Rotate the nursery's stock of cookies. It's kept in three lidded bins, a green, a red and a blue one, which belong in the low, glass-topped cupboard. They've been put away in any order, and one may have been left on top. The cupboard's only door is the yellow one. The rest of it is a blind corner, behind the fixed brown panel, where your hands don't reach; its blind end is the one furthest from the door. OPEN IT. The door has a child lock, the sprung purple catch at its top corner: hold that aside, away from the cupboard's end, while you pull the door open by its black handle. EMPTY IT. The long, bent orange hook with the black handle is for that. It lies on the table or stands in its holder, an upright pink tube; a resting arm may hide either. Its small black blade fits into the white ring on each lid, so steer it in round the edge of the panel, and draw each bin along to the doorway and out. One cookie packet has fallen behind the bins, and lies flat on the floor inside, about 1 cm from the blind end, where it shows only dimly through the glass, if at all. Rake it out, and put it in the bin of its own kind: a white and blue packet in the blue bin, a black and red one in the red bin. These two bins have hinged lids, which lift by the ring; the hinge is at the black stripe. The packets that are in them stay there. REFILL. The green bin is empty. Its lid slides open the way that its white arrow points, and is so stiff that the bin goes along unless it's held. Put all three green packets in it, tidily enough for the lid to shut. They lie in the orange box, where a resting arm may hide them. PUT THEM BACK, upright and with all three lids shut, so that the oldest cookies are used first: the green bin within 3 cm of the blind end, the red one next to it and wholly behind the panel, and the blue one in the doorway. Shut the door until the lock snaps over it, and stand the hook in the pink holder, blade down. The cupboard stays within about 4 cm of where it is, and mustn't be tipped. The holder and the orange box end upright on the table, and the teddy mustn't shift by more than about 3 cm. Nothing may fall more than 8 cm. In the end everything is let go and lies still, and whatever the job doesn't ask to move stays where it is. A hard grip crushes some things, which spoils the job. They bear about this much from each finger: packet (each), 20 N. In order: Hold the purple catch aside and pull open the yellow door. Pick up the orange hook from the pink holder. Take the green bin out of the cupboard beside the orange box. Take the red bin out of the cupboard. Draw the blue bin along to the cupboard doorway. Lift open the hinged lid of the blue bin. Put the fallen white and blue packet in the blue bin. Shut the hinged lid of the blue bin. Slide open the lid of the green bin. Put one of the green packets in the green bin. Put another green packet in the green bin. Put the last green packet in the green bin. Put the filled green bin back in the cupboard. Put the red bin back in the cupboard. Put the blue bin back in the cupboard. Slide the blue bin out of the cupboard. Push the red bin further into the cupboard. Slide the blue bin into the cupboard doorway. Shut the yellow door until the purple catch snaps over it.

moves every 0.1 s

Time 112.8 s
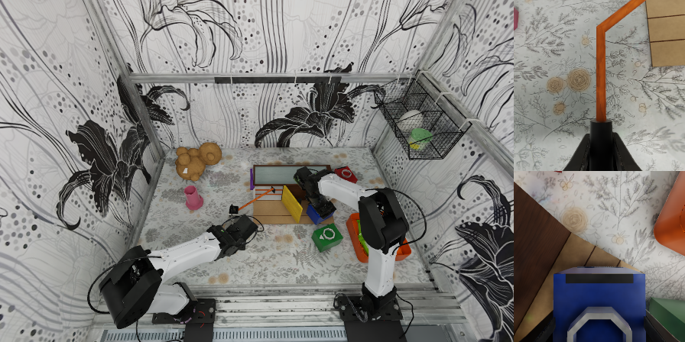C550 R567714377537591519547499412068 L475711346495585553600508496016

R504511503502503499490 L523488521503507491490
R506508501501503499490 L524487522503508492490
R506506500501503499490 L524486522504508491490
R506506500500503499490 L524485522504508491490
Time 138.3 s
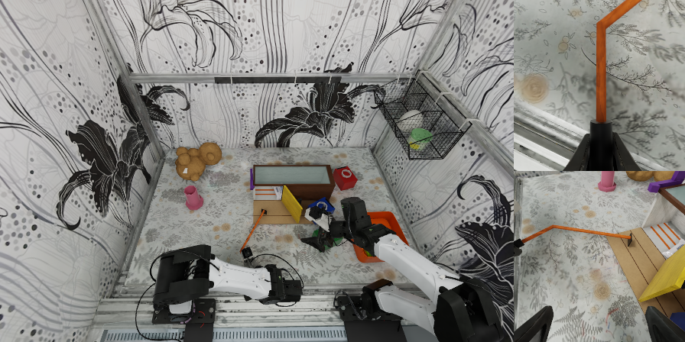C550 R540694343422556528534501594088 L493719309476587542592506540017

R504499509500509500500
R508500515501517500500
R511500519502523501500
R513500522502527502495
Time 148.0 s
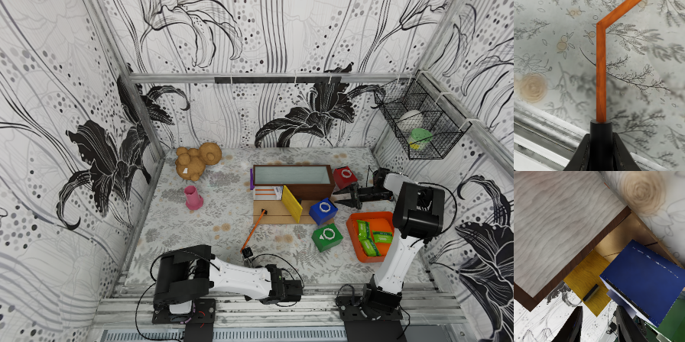C550 R578705384415549519522566428039 L493719309476587542592506540017

R498488504502500505525
R499489503502500505513
R499490503501500504500
R499491503501500504500
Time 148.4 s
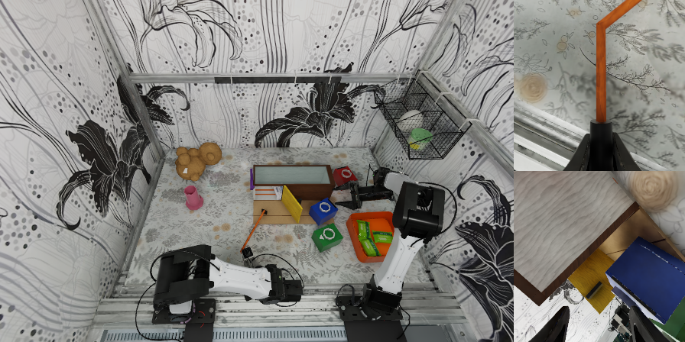C550 R578703385414547520520568429058 L493719309476587542592506540017

R500494502
R504496499
R508496497
R510495497
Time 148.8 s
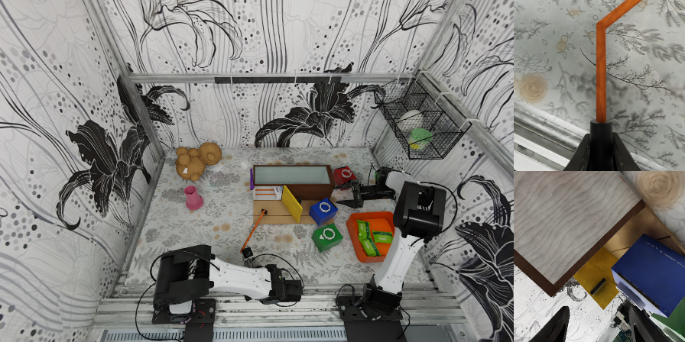C550 R580702385413544520518568429058 L493719309476587542592506540017

R509495497
R507496496
R506497496
R507497496
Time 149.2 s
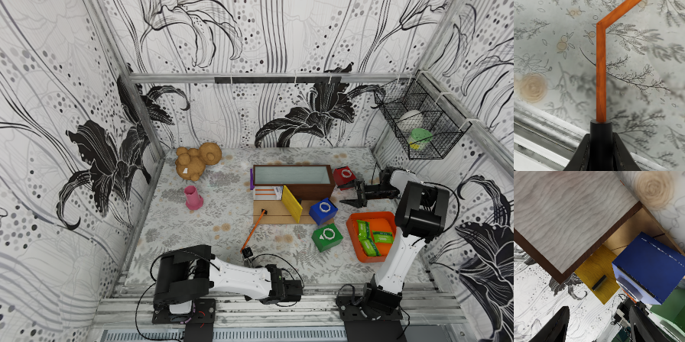C550 R582700385413544521518569430058 L493719309476587542592506540017

R506498496
R503499497
R501501497
R500502498
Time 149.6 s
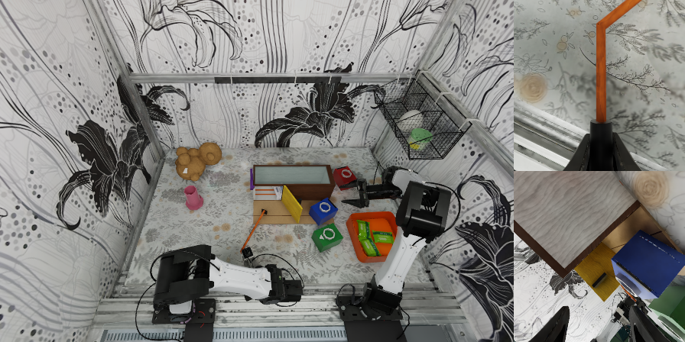C550 R584699384412544521518569430058 L493719309476587542592506540017

R500502499
hold
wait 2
L497495501500501501490
L494491502500501503490
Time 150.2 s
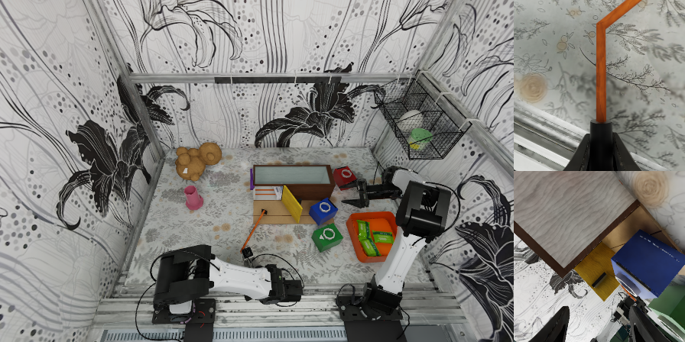C550 R584699384412544520518569430058 L493719309476587542592506540017

L494479505500503503490
L494469508500505502490
L502467518500505501490
L509470526500505500490
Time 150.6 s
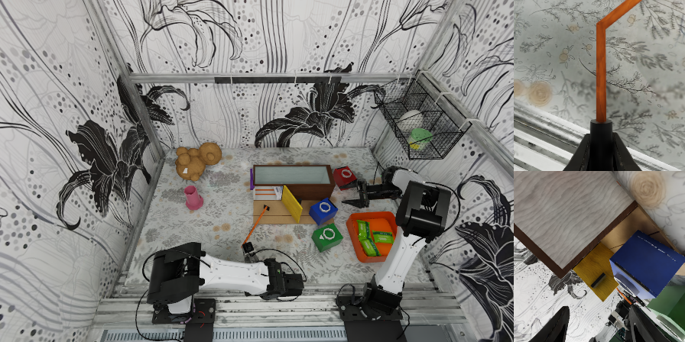C550 R584699384413544520519568429058 L494712312478588542593505537017

L514478533501504501490
L516485536501505502490
L510492526500505504490
L511495526500504504490
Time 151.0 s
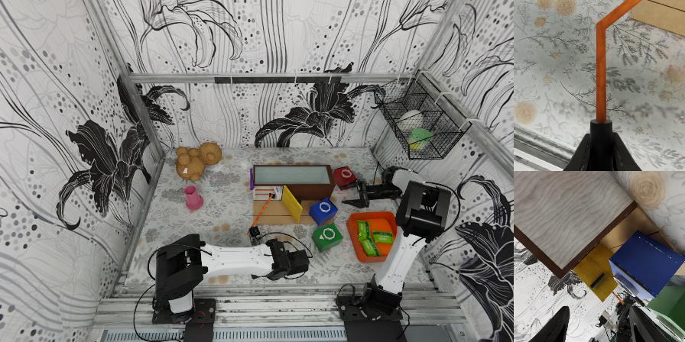C550 R584699384413545520519568429058 L499708322479588543593505536016

L515494528500504503490
L519494534
L519495535
L519498533500503502490
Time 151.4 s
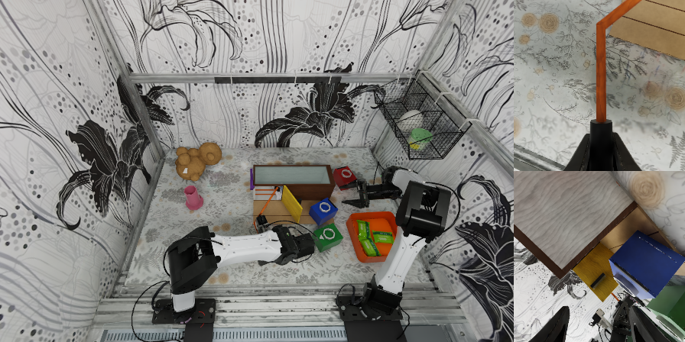C550 R584699384413545520519568429058 L505706332478588543593506536016

L519499532499502502490
L519499532
L517499529
L511499521
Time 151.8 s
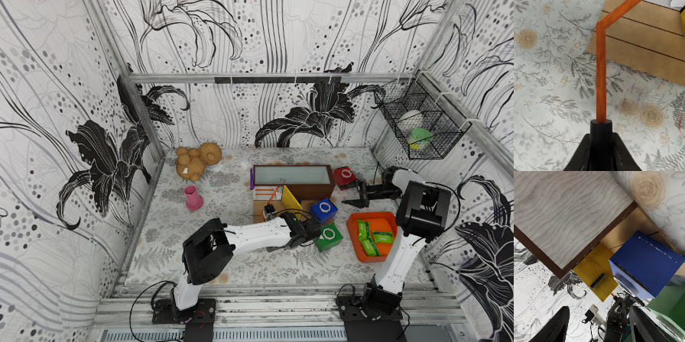C550 R584699384413545520519568429058 L512706342478588543593506536016

L509501516500502501490
L507503514
L508504514
L507504513
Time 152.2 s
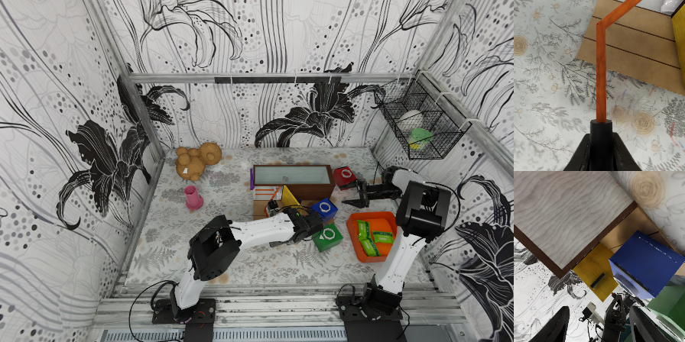C550 R584699384413545520519568429058 L515707346478588542593507535017

L505505510
L503506507
L503508506
L503509506
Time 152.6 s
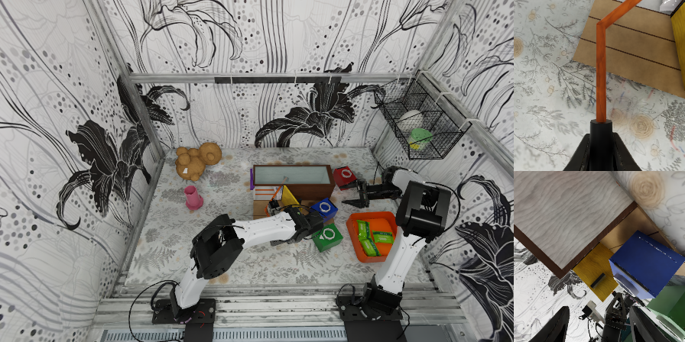C550 R584699384413545520519568429058 L515709347478588542594507535017

L503511507501499499490
L501509506
L500508505
L500505504
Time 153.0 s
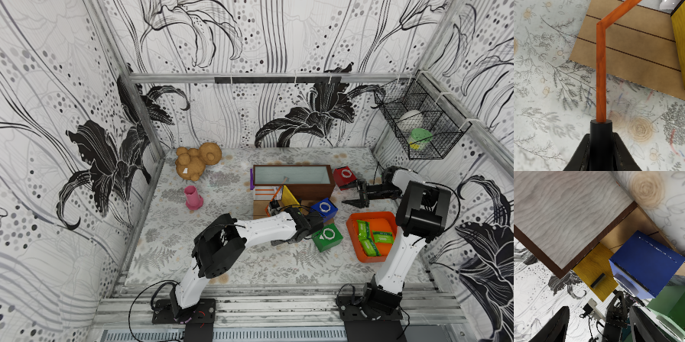C550 R584699384413545520519568429058 L516710348478588542593507535016

L500504503
L500504503
L500504503
L499504503
L499504502
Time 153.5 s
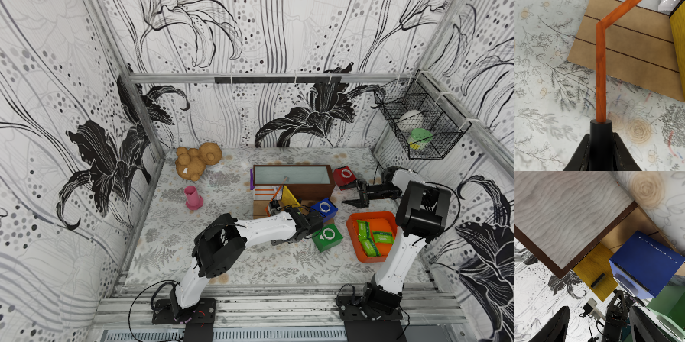C550 R584699384413545520519568429058 L516711349478588542593506535016

L498503501
L499501500
hold
hold
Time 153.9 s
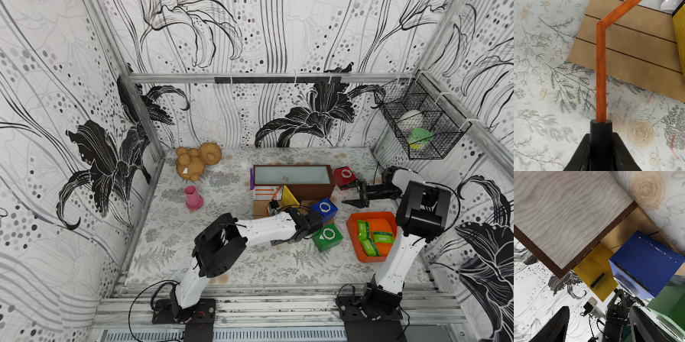C550 R584699384413545520519568429058 L516711349478588543593506535016

hold
L500501500
L500502500499500501490
L500506500
L501509500498500502490
L501508501
L502508501499500502490
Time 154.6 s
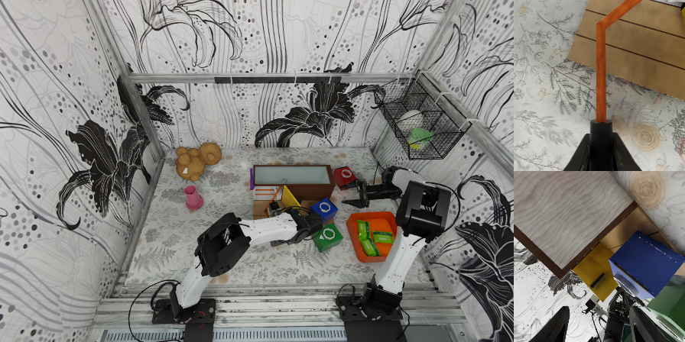C550 R584699384413545520519568429058 L515714349475588541593509536016

L503506501
L504506502499500501490
L505504502
L505501502
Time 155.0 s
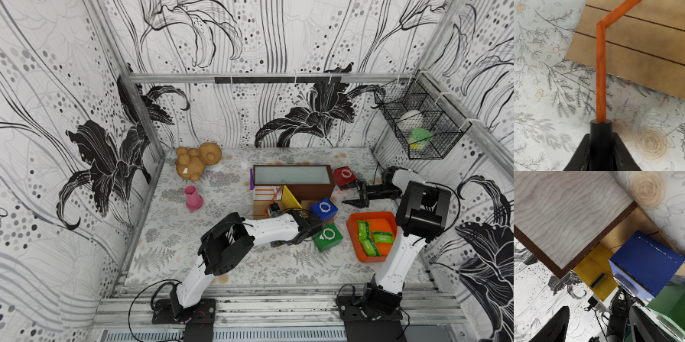C550 R584699384413545520519568429058 L515717349473587541593512536016

L505499500
L504498500
L504498500
L504498500
L504498500
L504498500
L502499499
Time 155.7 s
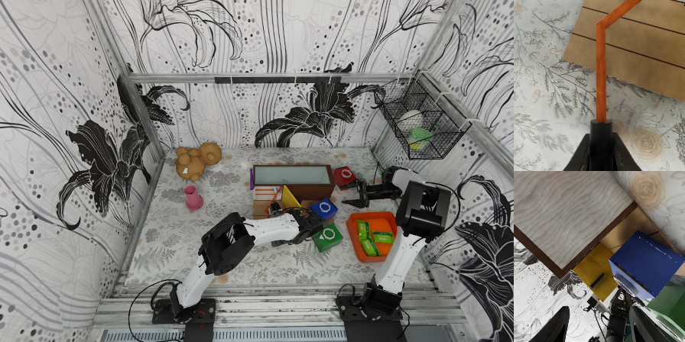C550 R584699384413545520519568429058 L516717350474587542593511536016

hold
L499500498
L500500498
hold
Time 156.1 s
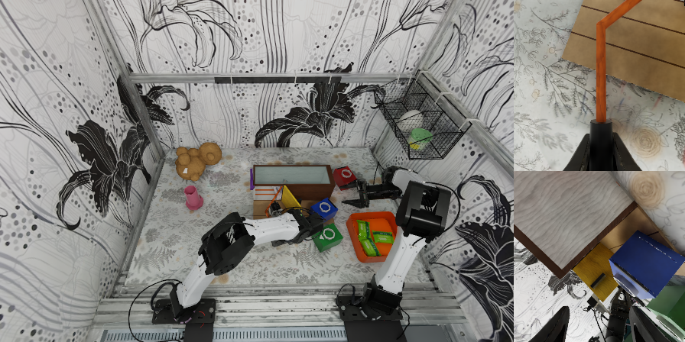C550 R584699384413545520519568429058 L516717350474588541593510536016

hold
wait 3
L498500498
L495499497500501501490
L489498493499501502490
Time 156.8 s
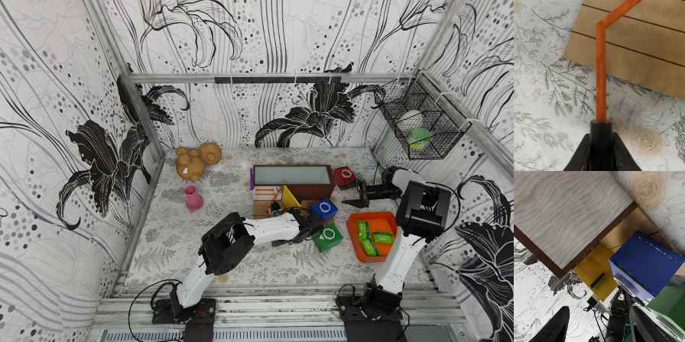C550 R584699384413545520519568429058 L516717349474588540593511536016

L482497490499501503490
L476495486499501503490
L474492484498501503490
L475491482498502502490
